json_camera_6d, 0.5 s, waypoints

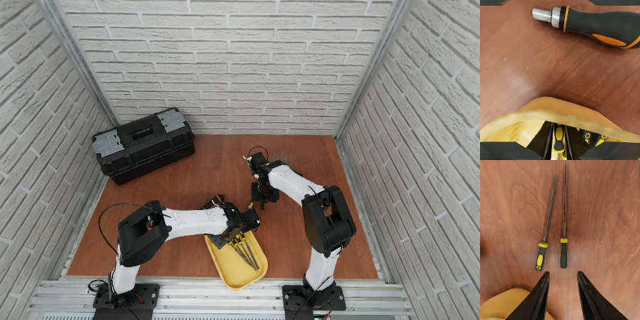R 93 157 925, -1 49 87, 100 2 -1, 39. L -74 279 875, -22 36 90, 69 -60 41, 15. Camera 888, 1 -62 -79
{"right": {"position": [0.093, 0.157, 0.925], "rotation": [0.020, -0.872, 0.490, 1.000, 0.020, -0.005], "gripper": 0.039}, "left": {"position": [-0.074, 0.279, 0.875], "rotation": [-0.693, -0.712, 0.115, 0.685, -0.601, 0.410], "gripper": 0.015}}

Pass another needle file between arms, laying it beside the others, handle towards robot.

{"right": {"position": [0.092, 0.156, 0.921], "rotation": [0.021, -0.876, 0.481, 1.000, 0.023, -0.002], "gripper": 0.040}, "left": {"position": [-0.076, 0.238, 0.797], "rotation": [-0.778, -0.564, 0.278, 0.616, -0.595, 0.515], "gripper": 0.000}}
